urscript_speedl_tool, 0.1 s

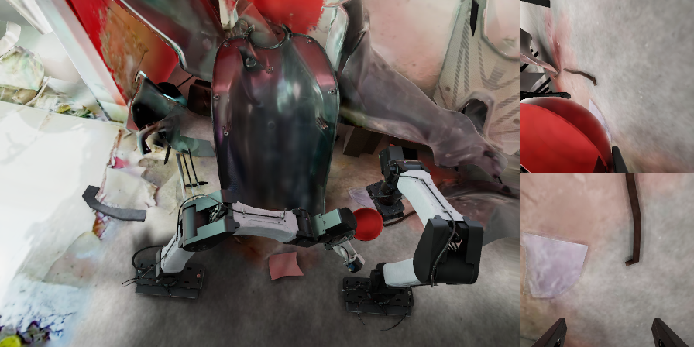R 392 901 408, 12 99 5, 27 1 -96, 75. L 283 884 323, 71 66 25, -62 75 -23, 6. Camera 990, 1 86 51, 100 -2 0

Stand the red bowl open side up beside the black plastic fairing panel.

speedl(in_tool([0.036, -0.029, 0.069, -0.07, 0.37, 0.02]), a=5) # right
rq_move(69) # right
speedl(in_tool([0.000, -0.031, 0.002, -0.23, 0.00, -0.01]), a=5) # left
rq_move(252) # left
